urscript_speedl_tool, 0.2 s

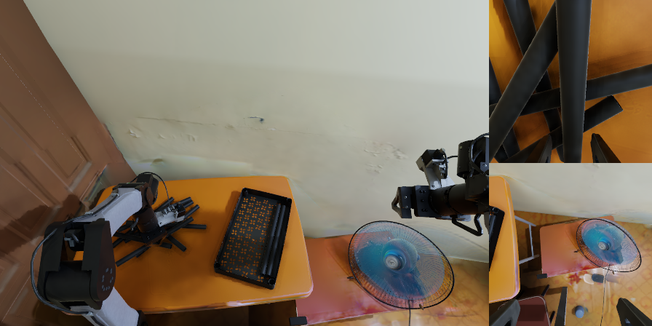R 410 510 342, 4 87 49, 100 -1 -6, 92. L -283 768 387, -1 100 1, 60 2 -80, 37. Camera 819, 0 73 69, 100 0 0

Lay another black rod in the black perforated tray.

speedl(in_tool([0.000, 0.000, 0.000, 0.00, 0.00, 0.00]), a=5) # right
rq_move(0) # right
speedl(in_tool([-0.008, -0.007, -0.001, 0.02, 0.00, 0.00]), a=5) # left
rq_move(164) # left
